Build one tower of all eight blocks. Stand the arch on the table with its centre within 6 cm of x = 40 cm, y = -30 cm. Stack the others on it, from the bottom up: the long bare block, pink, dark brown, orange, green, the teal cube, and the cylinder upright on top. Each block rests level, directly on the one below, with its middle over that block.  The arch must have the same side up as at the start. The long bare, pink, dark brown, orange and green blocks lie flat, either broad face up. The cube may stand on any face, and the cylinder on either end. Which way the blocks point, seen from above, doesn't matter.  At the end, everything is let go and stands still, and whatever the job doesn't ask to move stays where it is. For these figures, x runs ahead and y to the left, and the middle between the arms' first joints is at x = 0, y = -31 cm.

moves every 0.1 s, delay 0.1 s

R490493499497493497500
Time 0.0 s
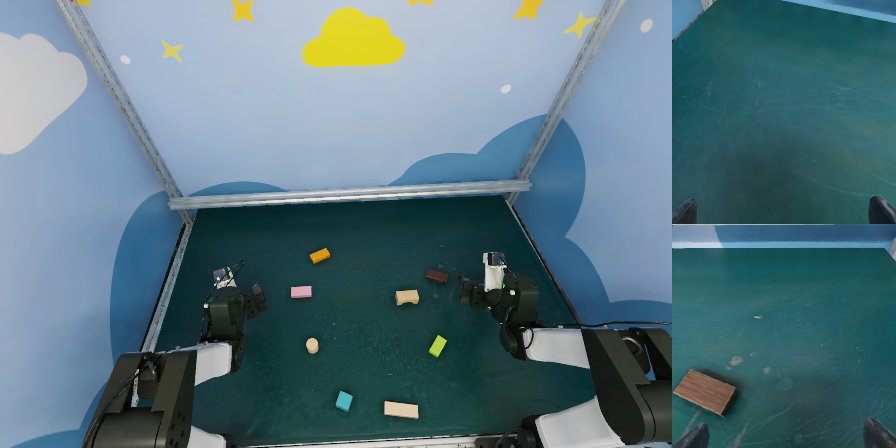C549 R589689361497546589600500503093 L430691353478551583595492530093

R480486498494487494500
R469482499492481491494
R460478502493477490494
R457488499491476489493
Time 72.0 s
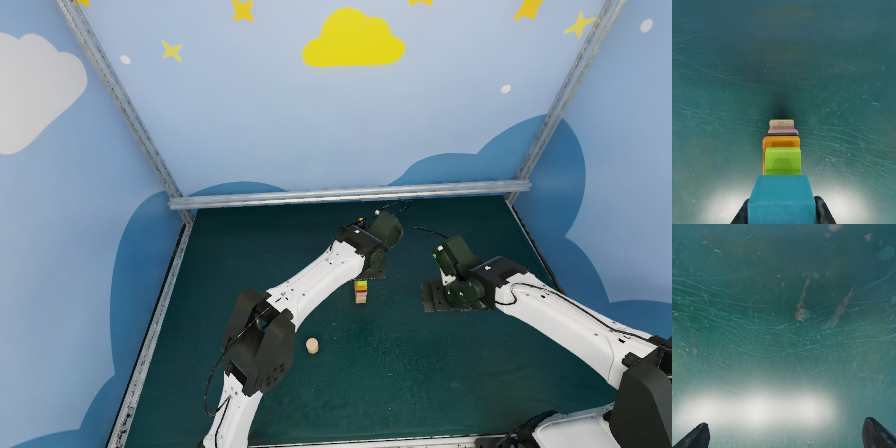C549 R560681338499594535600500503092 L513678359500591541600498504029

hold
L500503501
L500506501499500501490
L500508500
L499509500
L499506500
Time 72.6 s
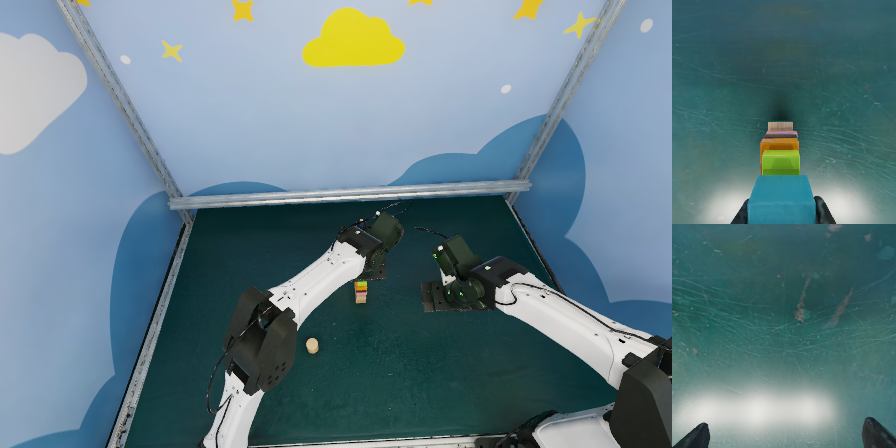C549 R560681338499594535600500503092 L514680360499592540600499504029

L499503499
L499503499499500501538
L498503498499500501538
L498503498499500501532
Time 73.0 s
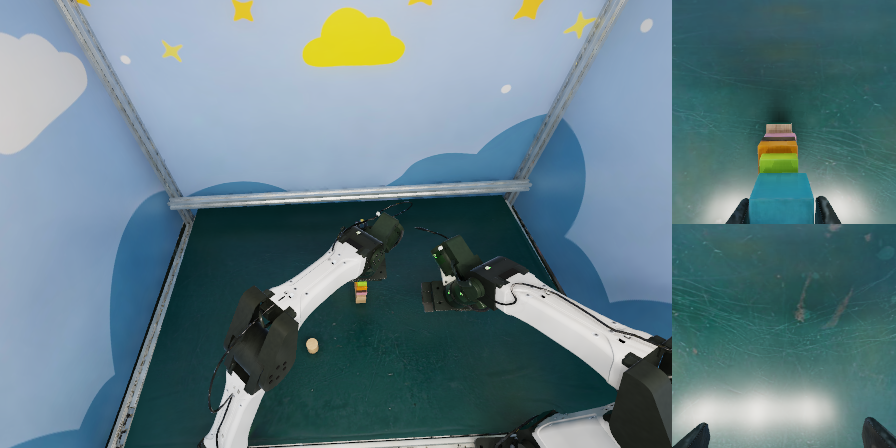C549 R560681338499594535600500503092 L514680360500592540600499504065

L498502498
L498502498
L498502498
L498502498
L499484493
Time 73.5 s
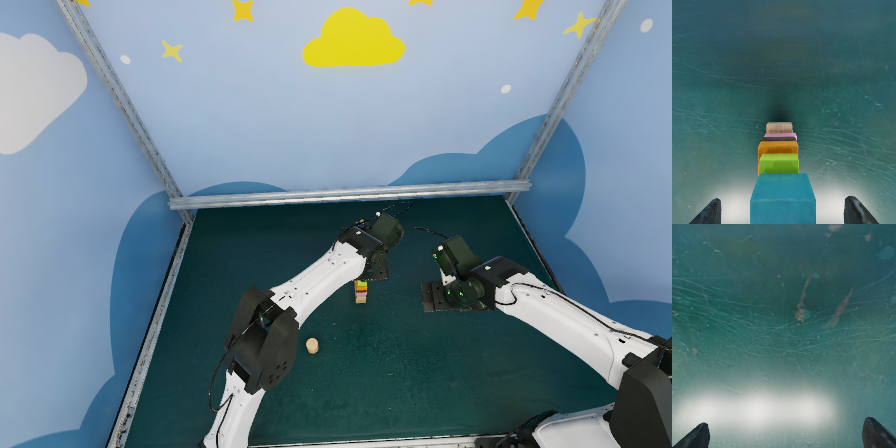C549 R560681338499594535600500503092 L514681360499592540600499504066

L500465489
L494447482
L488435477
L478457468
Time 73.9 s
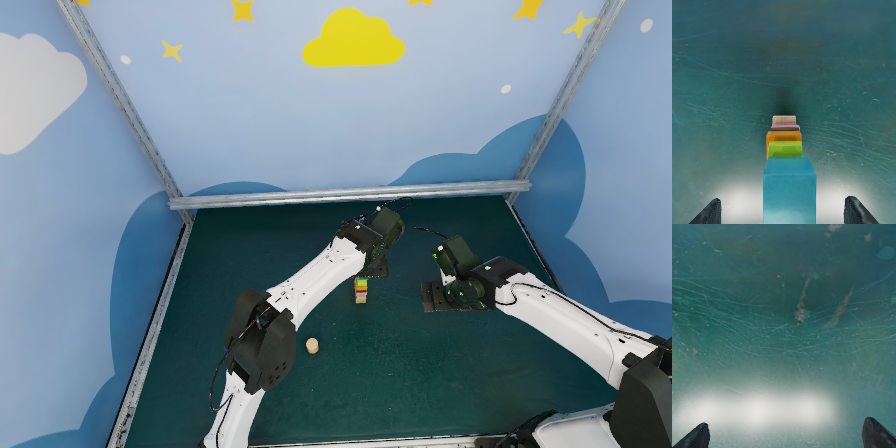C549 R560681338499594535600500503092 L512674358498592538600501504066

L473475464
L471493464503499499500
L484497478504499498500
L489501485506499496496
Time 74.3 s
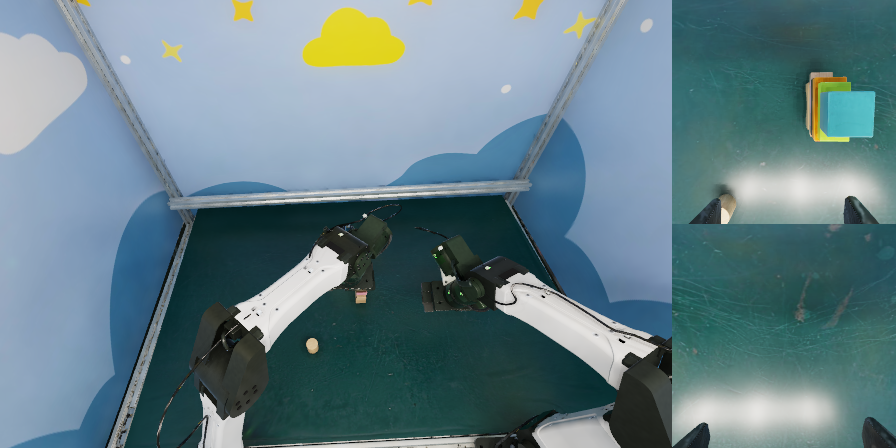C549 R560681338499594535600500503092 L501672345494594534600505504066

L490503487508499495500
L482506480508499495500
L490497488508499495500
L491496491509499494500
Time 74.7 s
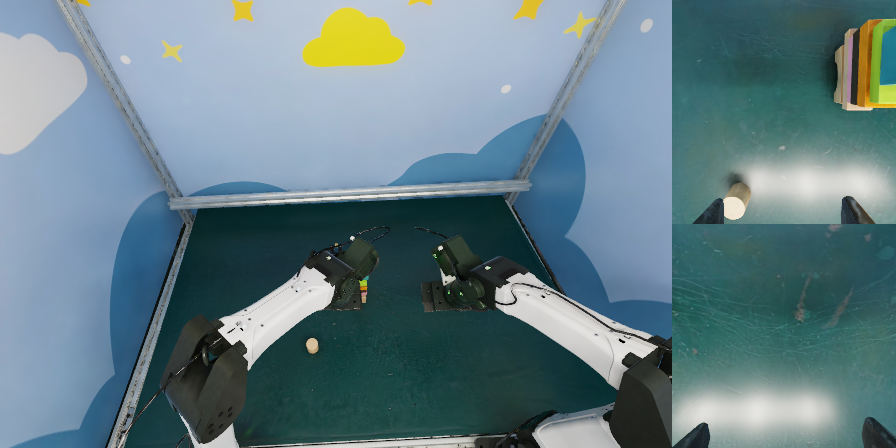C549 R560681338499594535600500503092 L495680337494594534600505504063

L490501491509499494500
L481509482508499496500
L480510482508499496500
L484508486508499496500
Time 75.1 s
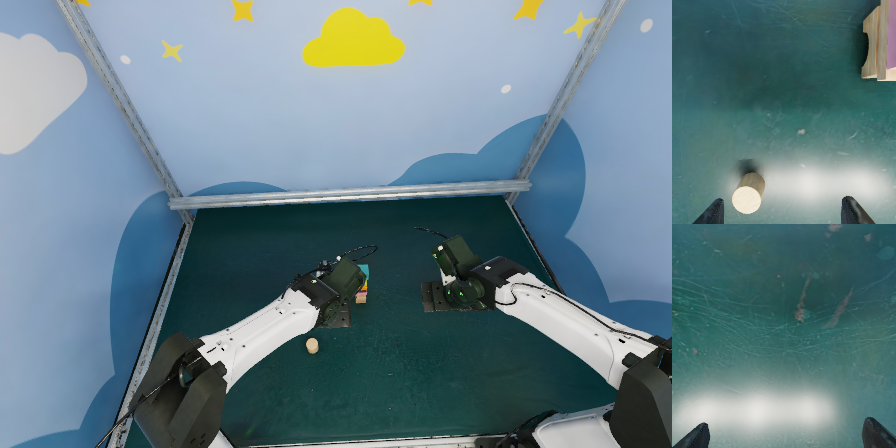C549 R560681338499594535600500503092 L488686329495593535600504504063

L489504492508499496500
L492503495508499496500
L494502497508499496500
L495501497508499497500
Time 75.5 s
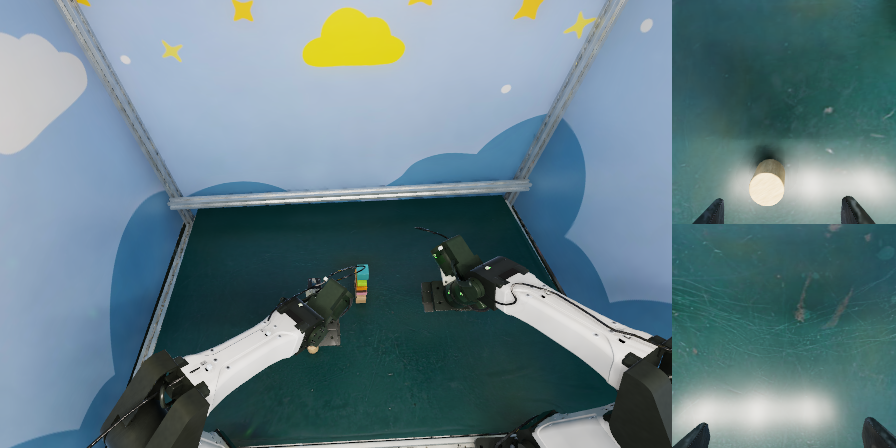C549 R560681338499594535600500503092 L484692324496593537600502504063

L498498500507499497500
L499497502507499497500
L500496503507499497500
L499496502507499497500
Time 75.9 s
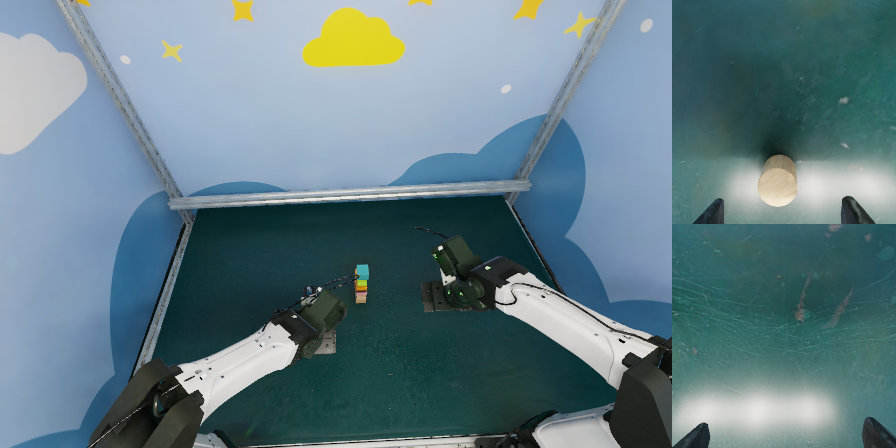C549 R560681338499594535600500503092 L482694322497592538600502504063

L499496502506499498500
L500495503506499498500
L501495503506499498500
L501496503506499498500
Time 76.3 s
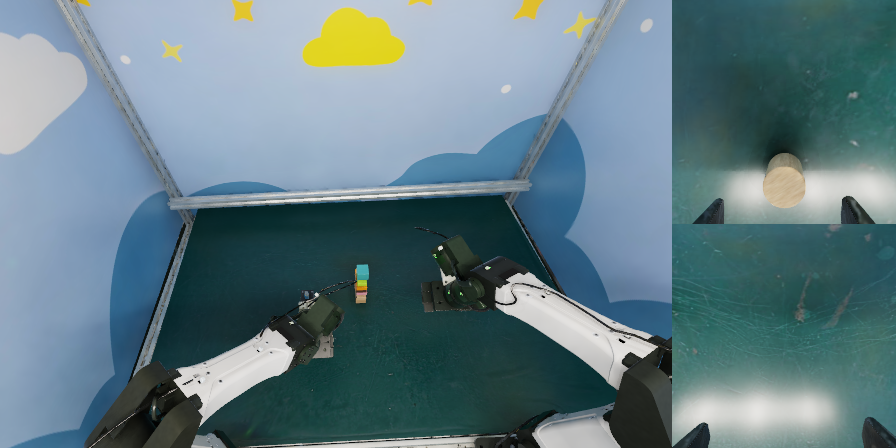C549 R560681338499594535600500503092 L481696321497592539600501504063

L501494503505499498500
L503492504505499498500
L504490505505499498500
L503490505505499498500
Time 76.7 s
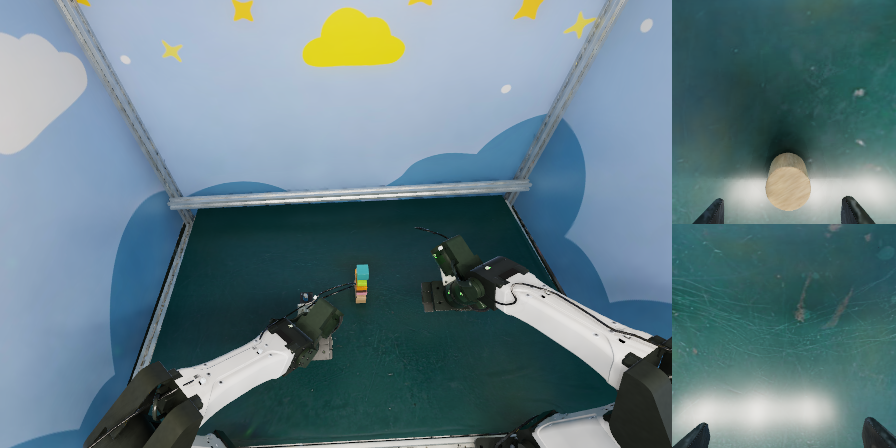C549 R560681338499594535600500503092 L480697320497592540600501504063

L503490504505499498500
L503490504505499498500
L503492504504499498500
L502496502
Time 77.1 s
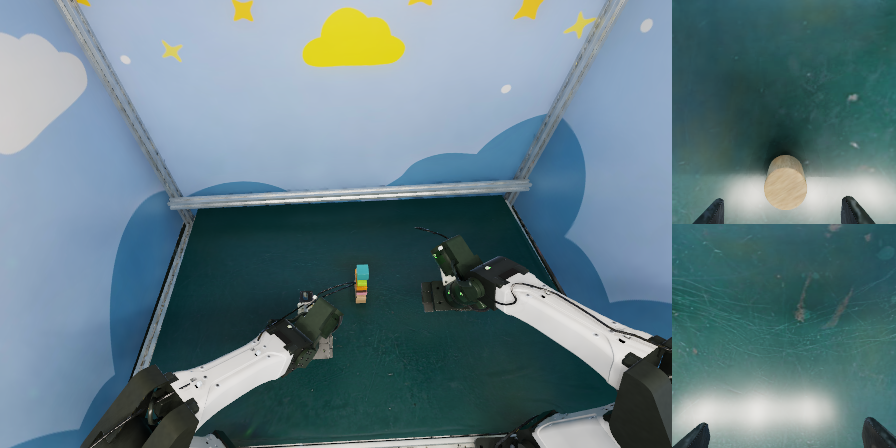C549 R560681338499594535600500503092 L481695321499590543600500504063

hold
hold
hold
hold
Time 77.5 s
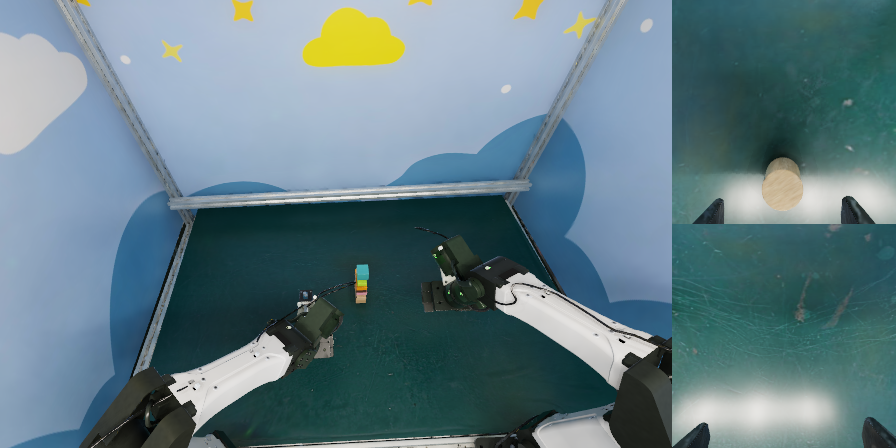C549 R560681338499594535600500503092 L481695322498590544600499505063

hold
L500508500
L501515500
L501517500
L501518501
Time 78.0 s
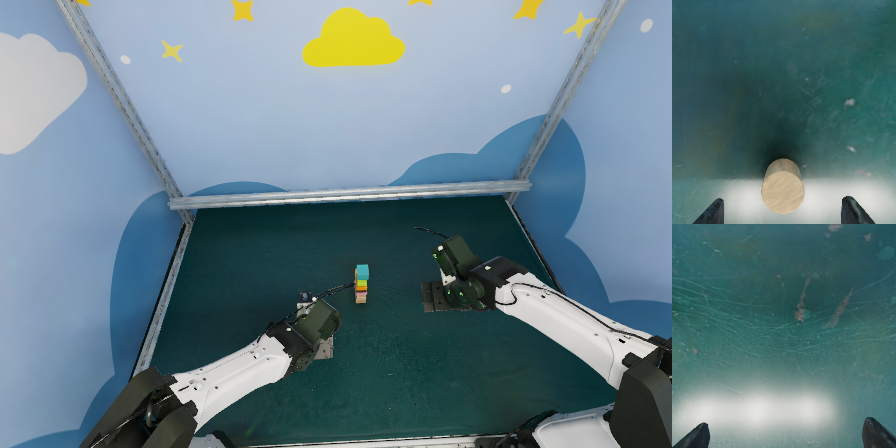C549 R560681338499594535600500503092 L481697321499590544600499505063

L502517501
L501516501
L501514501
L501511501
